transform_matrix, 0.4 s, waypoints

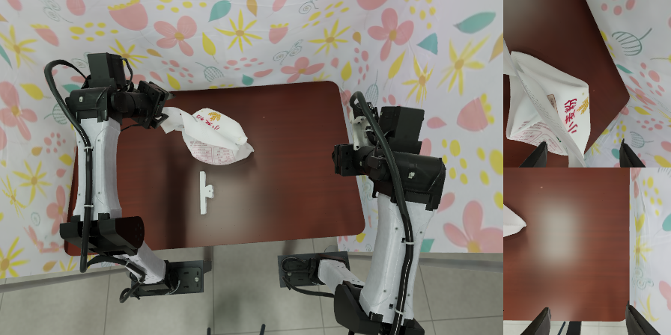R 276 -274 319, 46 1 -89, 2 -100 0, 59. L 463 173 274, 45 -40 -80, 63 -49 60, 55. Camera 74 -37 909, 30 -1 -95, -6 -100 -1
right matrix: 0.889 0.023 0.457 0.276 0.021 -1.000 0.010 -0.274 0.457 0.000 -0.889 0.319; gripper: 0.059
left matrix: 0.627 0.634 0.452 0.463 0.778 -0.486 -0.397 0.173 -0.032 0.601 -0.799 0.274; gripper: 0.055

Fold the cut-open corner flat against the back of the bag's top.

right matrix: 0.802 0.249 0.543 0.304 0.225 -0.968 0.112 -0.183 0.554 0.033 -0.832 0.325; gripper: 0.058
left matrix: 0.712 0.549 0.438 0.369 0.700 -0.608 -0.376 0.190 0.060 0.574 -0.817 0.278
